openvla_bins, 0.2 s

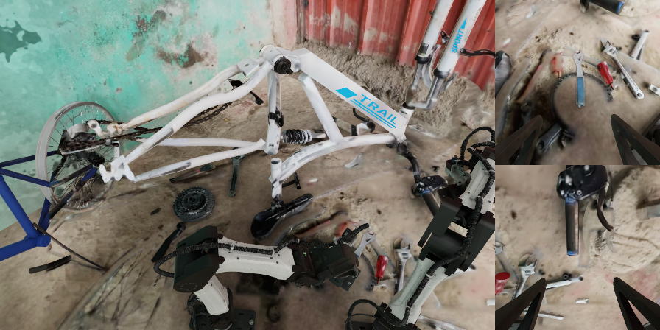R 643 118 879, 24 50 83, 96 -22 -15, 93. L 269 280 857, 57 9 81, 69 48 -54, 93. Camera 964, -13 -69 -71

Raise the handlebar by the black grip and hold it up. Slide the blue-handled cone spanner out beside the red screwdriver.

128 128 128 128 128 128 255 128 127 127 128 128 127 255
